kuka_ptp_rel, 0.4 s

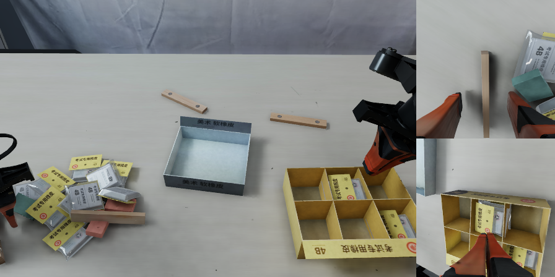R joints -4 104 -66 28 65 -21, 322 -230 99, -2 40 -92, 3 -92 -40, 0. L joints 10 99 -47 -3 46 -26, 264 310 24, -2 -1 -100, 54 -84 0, 51. Camera -11 -12 476, 71 2 -71, 2 -100 -1

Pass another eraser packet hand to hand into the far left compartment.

L: PTP_REL {A1 -4.55, A2 -1.62, A3 -7.81, A4 1.41, A5 8.88, A6 5.60}
L: GRIP(70.3)
